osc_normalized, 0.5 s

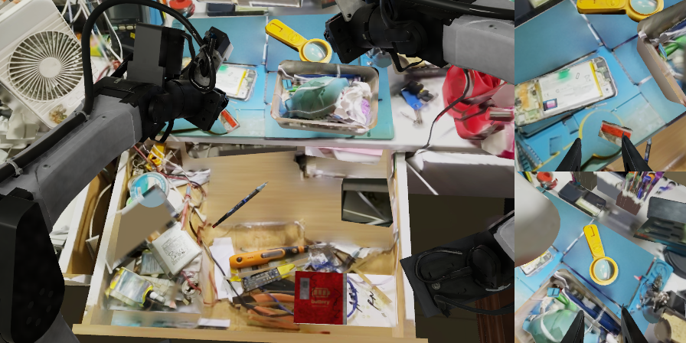R 410 -212 148, 67 14 -73, 25 -97 5, 31. L 409 13 75, 38 -45 -81, -79 -61 -3, 35. Camera -3 5 700, 37 -3 -93, -30 -95 -9

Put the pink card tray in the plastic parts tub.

[-0.287, 0.035, 0.003, -0.251, -0.106, 0.466, 0.34, 0.410, 0.007, -0.194, 0.038, 0.105, 0.244, 0.21]
